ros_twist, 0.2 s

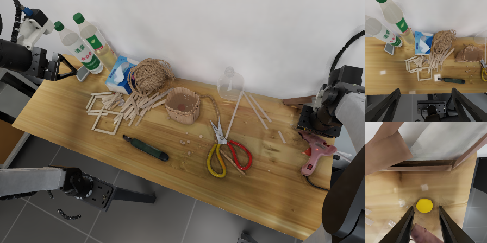R 415 -329 18, 16 -1 -99, -6 -100 0, 47. L 276 352 292, 44 -2 -90, 0 -100 1, 93. Camera 91 -140 651, 33 29 -90, 35 -92 -17

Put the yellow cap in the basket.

right_twist: {linear: {x: 0.002, y: 0.000, z: -0.026}, angular: {x: 0.00, y: 0.00, z: 0.00}}
right_gripper: {position: 0.048}
left_twist: {linear: {x: 0.000, y: 0.000, z: 0.000}, angular: {x: 0.00, y: 0.00, z: 0.00}}
left_gripper: {position: 0.093}
